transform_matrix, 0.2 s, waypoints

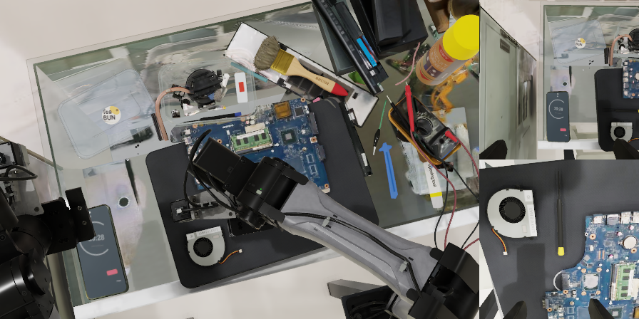R 236 15 140, 6 15 -99, 100 -4 6, 55. L 275 274 314, 46 0 -89, 1 -100 1, 92. Camera 139 36 1139, 16 -4 -99, -24 -97 0
right matrix: 0.035 0.997 0.061 0.236 0.987 -0.044 0.153 0.015 0.155 0.055 -0.986 0.140; gripper: 0.055
left matrix: 0.890 0.010 0.457 0.275 0.014 -1.000 -0.005 0.274 0.457 0.011 -0.890 0.314; gripper: 0.092

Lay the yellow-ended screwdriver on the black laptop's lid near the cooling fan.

right matrix: 0.029 0.996 0.081 0.238 0.982 -0.044 0.183 0.019 0.186 0.074 -0.980 0.147
left matrix: 0.890 0.010 0.457 0.274 0.014 -1.000 -0.005 0.274 0.457 0.011 -0.890 0.314
